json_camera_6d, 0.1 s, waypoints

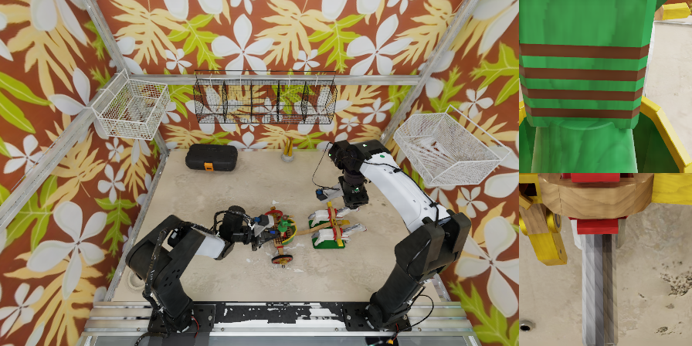R 318 98 709, 28 60 75, -2 -78 62, 45. L 60 226 755, 94 11 33, 13 76 -64, 13. Camera 799, 0 -63 -78
{"right": {"position": [0.318, 0.098, 0.709], "rotation": [-0.960, 0.187, 0.207, -0.018, -0.782, 0.623], "gripper": 0.045}, "left": {"position": [0.060, 0.226, 0.755], "rotation": [0.319, -0.639, -0.700, 0.129, 0.761, -0.636], "gripper": 0.013}}

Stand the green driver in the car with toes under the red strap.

{"right": {"position": [0.314, 0.098, 0.709], "rotation": [-0.965, 0.178, 0.191, -0.019, -0.776, 0.630], "gripper": 0.044}, "left": {"position": [0.060, 0.220, 0.754], "rotation": [0.307, -0.625, -0.718, 0.145, 0.776, -0.614], "gripper": 0.019}}
